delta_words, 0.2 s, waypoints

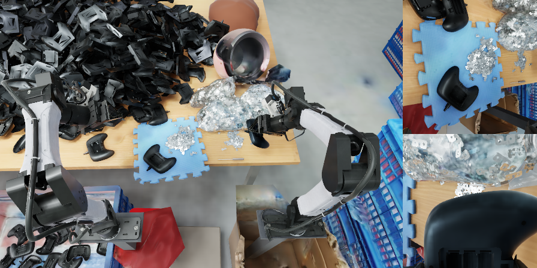R 226 776 529, -53 80 29, 85 49 20, 64. L -286 641 470, 52 75 41, 82 -58 3, 84. Camera 886, 1 84 55, 100 -1 0

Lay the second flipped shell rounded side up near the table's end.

R right 28 down 15 away 1 tipaway 2 ccw 2 tipright 9 close 41 L left 23 down 6 tipleft 5 close 1
